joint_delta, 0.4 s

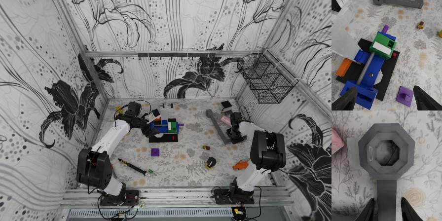R joints -9 101 60 -38 15 66, 328 -403 35, 14 -28 -95, -97 -24 -7, 42. L joints -14 88 71 -43 36 43, 337 124 189, 27 -65 -71, -92 -38 0, 82. Camera -129 58 895, 64 0 -77, -1 -100 -1

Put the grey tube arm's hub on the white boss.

R498519487534502483496 L500500500500500500501
